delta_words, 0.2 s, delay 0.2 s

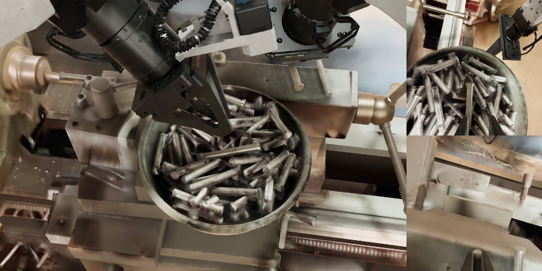R 104 467 444, -7 94 34, 99 2 14, 7. L 11 409 299, 63 74 -22, -3 -27 -96, 19. Camera 683, -1 83 56, 100 2 0

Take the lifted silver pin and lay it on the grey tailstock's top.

R right 10 down 1 near 6 tipnear 1 tipright 2 close 7 L left 3 down 12 near 5 tipnear 2 cw 1 tipleft 3 open 1
